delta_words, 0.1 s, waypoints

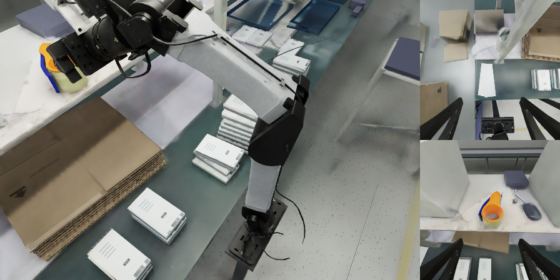R -247 299 458, -71 52 47, 55 0 83, 93. L -468 412 -116, -40 87 30, 58 -1 81, 94. Camera 834, 1 77 63, 100 -1 0

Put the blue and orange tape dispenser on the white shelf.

R right 16 down 3 near 10 tipnear 1 tipright 2 open 1 L right 0 open 1
